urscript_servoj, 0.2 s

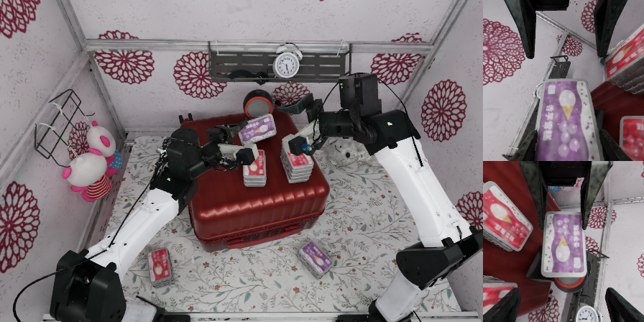R joints 22 101 122 -54 -34 -99, 381 -46 409, 44 77 -45, 37 31 88, 85. L joints -23 82 66 15 27 61, 381 54 376, 63 -78 0, -37 -30 -88, 59. Camera -121 77 879, 64 -2 -77, -1 -100 1
servoj([0.3815, 1.7647, 2.1216, -0.9393, -0.5876, -1.7359]) # right
rq_move(19) # right
servoj([-0.4038, 1.4320, 1.1453, 0.2676, 0.4798, 1.0714]) # left
rq_move(91) # left

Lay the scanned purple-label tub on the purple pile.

servoj([0.3789, 1.7700, 2.1218, -0.9469, -0.5966, -1.7385]) # right
rq_move(17) # right
servoj([-0.4061, 1.4539, 1.1471, 0.3071, 0.5057, 1.0693]) # left
rq_move(120) # left
